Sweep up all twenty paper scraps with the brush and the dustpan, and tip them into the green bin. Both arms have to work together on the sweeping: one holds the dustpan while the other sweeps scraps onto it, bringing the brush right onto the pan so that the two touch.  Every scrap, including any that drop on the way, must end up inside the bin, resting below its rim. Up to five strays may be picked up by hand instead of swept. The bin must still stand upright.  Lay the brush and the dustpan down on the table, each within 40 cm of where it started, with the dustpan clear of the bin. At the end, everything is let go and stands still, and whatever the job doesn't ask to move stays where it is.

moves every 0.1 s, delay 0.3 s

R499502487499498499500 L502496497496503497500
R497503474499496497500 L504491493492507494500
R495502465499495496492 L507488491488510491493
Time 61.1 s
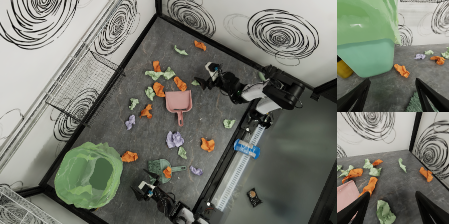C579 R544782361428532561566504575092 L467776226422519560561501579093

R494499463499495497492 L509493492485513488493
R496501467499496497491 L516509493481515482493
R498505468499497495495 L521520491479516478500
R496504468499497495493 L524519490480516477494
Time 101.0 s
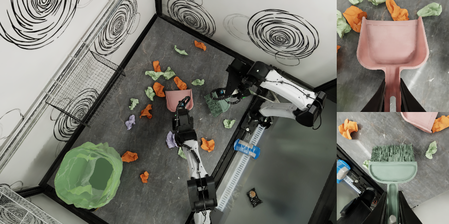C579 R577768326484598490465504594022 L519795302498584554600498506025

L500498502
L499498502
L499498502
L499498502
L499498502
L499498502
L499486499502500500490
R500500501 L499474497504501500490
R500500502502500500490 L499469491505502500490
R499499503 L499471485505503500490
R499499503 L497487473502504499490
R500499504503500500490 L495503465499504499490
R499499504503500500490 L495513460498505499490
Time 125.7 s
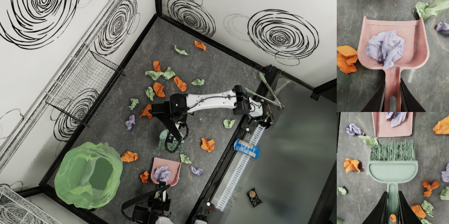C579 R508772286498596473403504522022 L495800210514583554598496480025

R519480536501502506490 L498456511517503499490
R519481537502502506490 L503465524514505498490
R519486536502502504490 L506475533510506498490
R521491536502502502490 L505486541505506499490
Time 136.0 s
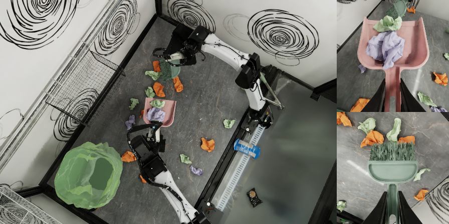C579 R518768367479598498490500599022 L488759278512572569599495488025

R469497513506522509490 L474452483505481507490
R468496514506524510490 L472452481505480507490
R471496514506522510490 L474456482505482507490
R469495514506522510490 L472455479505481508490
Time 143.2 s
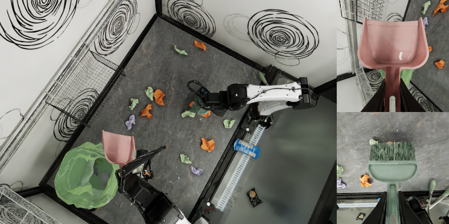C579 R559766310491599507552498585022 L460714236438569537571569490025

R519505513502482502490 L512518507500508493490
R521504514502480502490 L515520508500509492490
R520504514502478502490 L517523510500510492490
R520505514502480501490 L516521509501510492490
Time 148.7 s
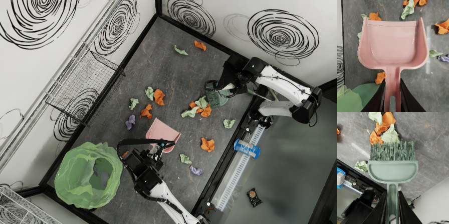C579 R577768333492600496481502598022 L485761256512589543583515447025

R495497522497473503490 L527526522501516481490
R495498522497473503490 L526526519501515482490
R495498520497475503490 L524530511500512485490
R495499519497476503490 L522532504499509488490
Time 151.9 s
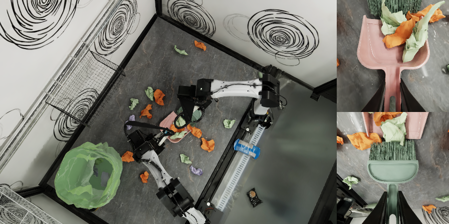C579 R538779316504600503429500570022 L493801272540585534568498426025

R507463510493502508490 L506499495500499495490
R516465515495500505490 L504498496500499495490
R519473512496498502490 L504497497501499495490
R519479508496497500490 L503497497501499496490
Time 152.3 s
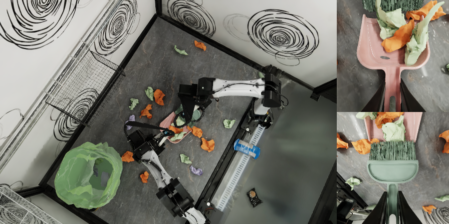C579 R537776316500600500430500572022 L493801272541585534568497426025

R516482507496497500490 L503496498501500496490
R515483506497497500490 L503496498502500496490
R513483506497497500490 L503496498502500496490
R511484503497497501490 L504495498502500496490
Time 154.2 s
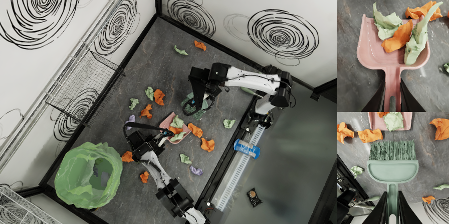C579 R545765325496600497432500573022 L493801271542584534568495427025

R501499499 L500498502
R500499499 L500498502
L500498502
L500498502
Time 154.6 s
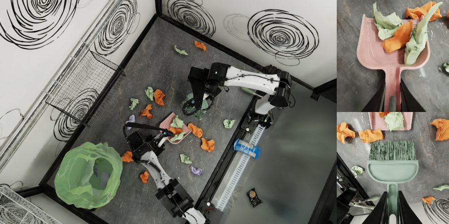C579 R545765324497600496431501573022 L493801271542584534569495427025

L500499502
L500498502
L500500503508500494490
R499500500499500501490 L499501505514499489490
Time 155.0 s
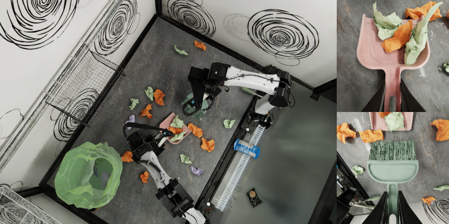C579 R545765324497600496431501572022 L493801271542584534569495427025

R498500500 L498487505518496487490
R497499501500500502490 L498472508521493488490
R498500500 L499456509518490494490
L498441509516488500490
L494431511515487505490
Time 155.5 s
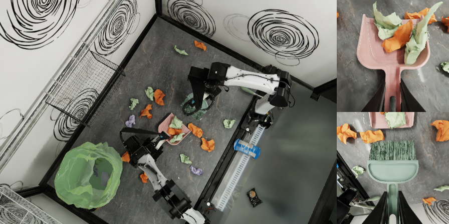C579 R545765324497600495431502572022 L493801269549577541571492430025

R484501501500504502490 L490431509514485506490
R469502503500508502490 L488438505511484504490
R459503504500511502490 L487446502509484503490
R455503504500514501490 L485448499507483503490
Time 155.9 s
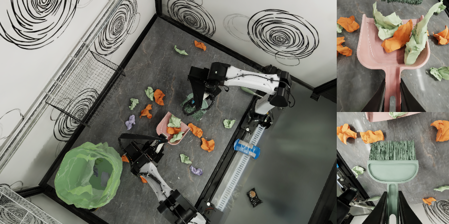C579 R545765324497600495431502572022 L493792267545573550578495438025

R455502501500514502490 L485447495506482503490
R457499501500515502490 L484447493506482504490
R461500500499515502490 L482446492506482505490
R463501500499515502490 L482448491506482505490
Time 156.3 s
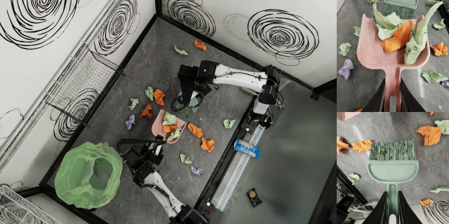C579 R532766326495600495438501578022 L490776266534571562588499453025

R465502500498515502490 L481449492506482505490
R462503500497515504490 L479448491506482506490
R459503501497515507490 L478446489507481506490
R460503501497515508490 L477445490507482507490
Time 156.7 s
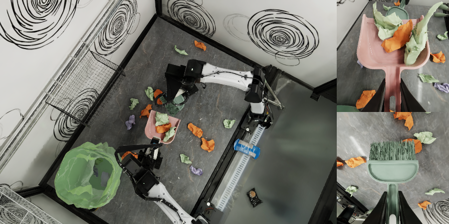C579 R518766328491600496448499585022 L487763262522570568595500469025

R457503501497515509490 L476442487508481508490
R452503502497516511490 L475441485508480509490
R454503501497515511490 L477445485507481509490
R454505500497515512490 L475445483507480509490
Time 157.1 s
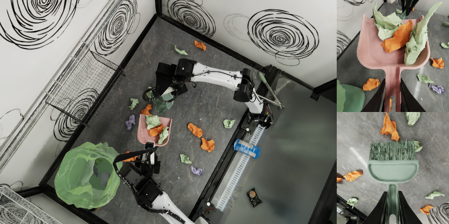C579 R506767330486599495460499592022 L483753256509570571599500487025

R452505500497515514490 L474445481507480510490
R454504500497514514490 L474449482506481510490
R452507501498515516490 L473449479505480511490
R450510503499516517490 L471448478505480512490
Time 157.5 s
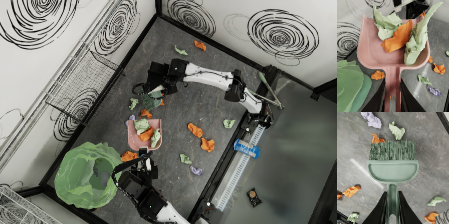C579 R494769331477597495473498596022 L478743250495569572600501506025

R453509503499514517490 L473452479505481512490
R453513504500515517490 L469453477503481514490
R452516505500515516490 L467455475502480514490
R456513506501514515490 L468458477501482514490
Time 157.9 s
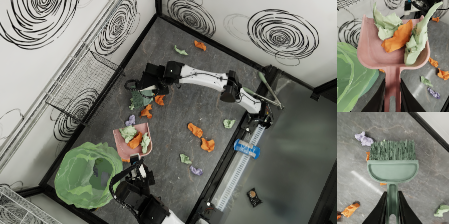C579 R483772332466594497485498599022 L471735243480570569597503525025

R463518505502511512490 L464461475500482514490
R469520505502509510490 L462464474498482514490
R475520504502507508490 L461467476497483514490
R480521503502506506490 L459469474495484515490
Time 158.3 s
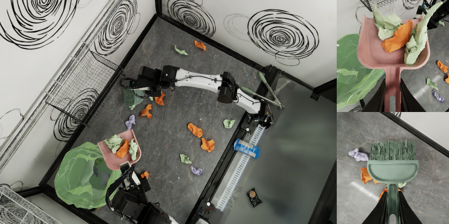C579 R475778332458591500496498600022 L465729236467570563591508540025

R485518503502504505490 L459470472493484515490
R488513502503504504490 L460470472493485516490
R494500502503503504490 L459469471491486517490
R499491502503503503490 L458470469489486517490
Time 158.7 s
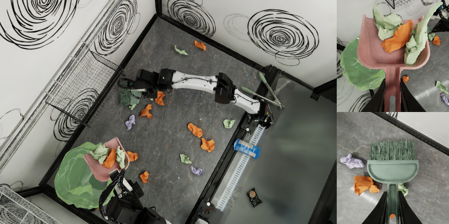C579 R470785333455589501501499600022 L456725227453572551583516554025

R502486502503502503490 L461470473490488516490
R513475502503502499490 L460471471487489516490
R524466503504501495490 L460471470484490516490
R524462504504501495490 L464471474486492516490
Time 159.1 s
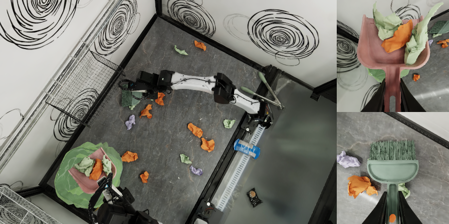C579 R471789333457590502502499600022 L446722218443574535574527562025

R530461505504501493490 L466471476483494516490
R535464505504502491490 L468469477481495517490
R531469505504501493490 L471468482484496516490
R535471504504501493490 L475467488483499517490
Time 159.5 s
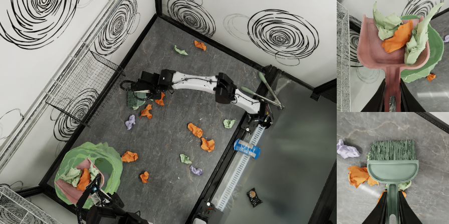C579 R478788332466594501501499600022 L437721210437575519567540562025

R539472505503501492490 L478465492481501517490
R535476505503501493490 L481465496484502516490
R538478505503501493490 L482462500483503517490
R542481504503501492490 L485460505481505518490
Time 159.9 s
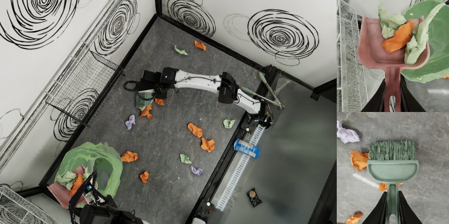C579 R488784331478597501501499600022 L432719206433574506564554554025

R536483503503501493490 L487462506485504517490
R537482504504500496490 L488458508483504518490
R539485504504500498490 L488453510482505520490
R546487504504500498490 L490451513479505521490
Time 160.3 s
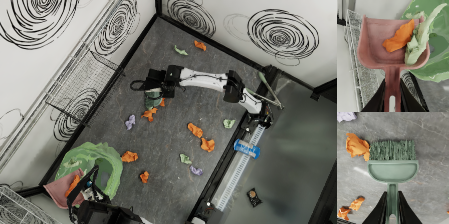C579 R499781331488599501502500600022 L429715205429570497564566540025

R544487506505500500490 L493452514478505521490
R529489506505500501490 L491456510484503520490
R528492506505500502490 L491458509484502520490
R531494505504500503490 L492459510482501519490
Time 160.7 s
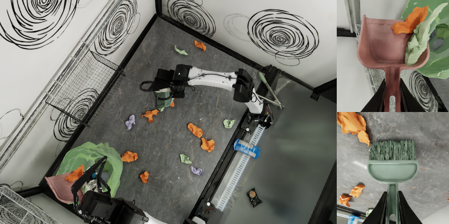C579 R513779331496600500501500600022 L429710208424564490562576519025

R527495505504500502490 L493464509487500517490
R530493505504500503490 L495464511485500517490
R532496504504500503490 L495465510483498517490
R543500503503500501490 L497464512479498518490
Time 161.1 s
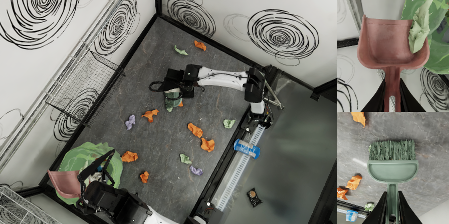C579 R524779331497600501502499600022 L429706212419556484557582499025

R544498504503500502490 L499463514477498518490
R530498504503500502490 L498466508485497516490
R529499503503499502490 L497466501493496515490
R532500502503499502490 L497467497500495514490
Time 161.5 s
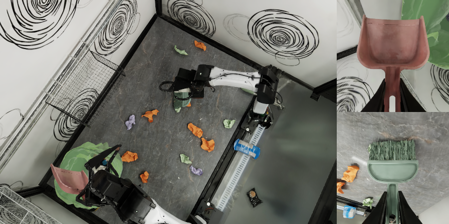C579 R535778331497600501502499600022 L429703216415547476552583478025

R536501501503499501490 L504466502510498515490
R534499502503499501490 L512463507519500515490
R524490502 L522463514527503515490
R517482502 L531459518533505515490
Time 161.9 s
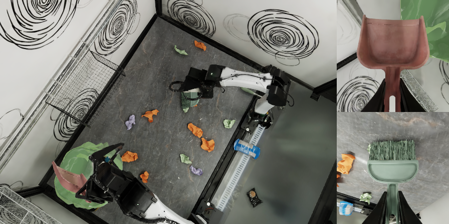C579 R546778331496600501502499600022 L429702217413541472549581466025

R508476503501499498490 L537463520536506512490
R502472505501498497490 L537468522537506510490
R502473512500494499490 L537481525536507505490
R508479516499490500490 L536492528534508500490
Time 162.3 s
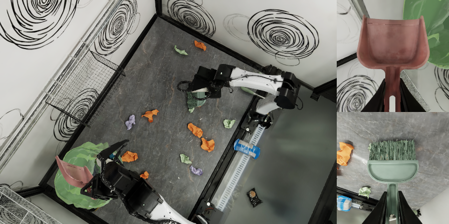C579 R553776330496600501501499600022 L435700222411542481546586477025

R512490512499491498490 L525490521527505501490
R514494516499486500490 L522492521525505500490
R515496523500481502490 L523496522524505498490
R513496522500482503490 L522494520522505499490
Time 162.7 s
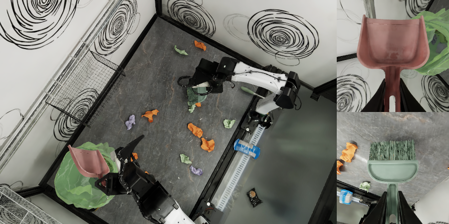C579 R553767335495600501498499600022 L446701229412547499547588495025

R514498526500480503490 L523496522521505497490
R513500527500476503490 L522498523521505496490
R510500523499478503490 L519497521519505496490
R512501526499478502490 L519501524517505495490
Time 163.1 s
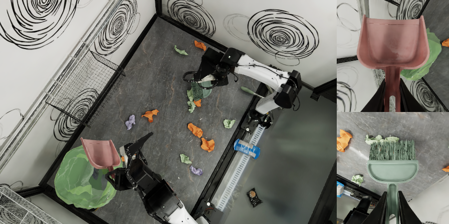C579 R558767342495600499486501599022 L452708234417555510556583504025

R512502526499476501490 L519503526516505494490
R512501522499478501490 L518502524515505495490
R513501523499478501490 L516507526514505494490
R513501523499477501490 L514510527512505493490
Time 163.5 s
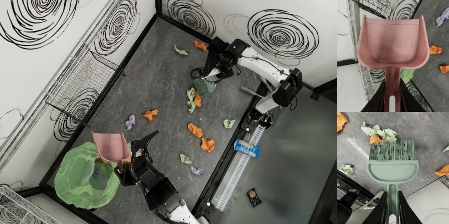C579 R562767351493600496468501595022 L458715240425564519566575507025

R513502522499478501490 L513509528511505493490
R515503525499477500490 L514512531510507492490
R516503526499476500490 L514519534509508490490
R514502523499478500490 L513518531508507491490
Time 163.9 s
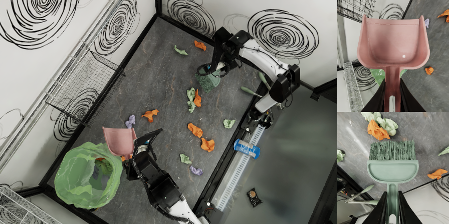C579 R565767359492600495453501588022 L463723244434571524574567507025

R510502512499484500490 L513518533507509491490
R505501501498489499490 L513518535507510491490
R502500496498493499490 L511513532507510493490
R501500496498496499490 L512517534506512492490
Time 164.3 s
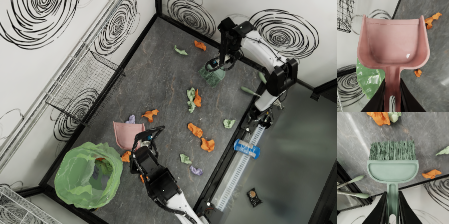C579 R570768370492599493436500577022 L468733251448580530584554502025

R501501496 L513518536505514491490
R501501496 L510512532505513494490
R501501496 L511514535505515494490
R501501496 L512512538506517493490
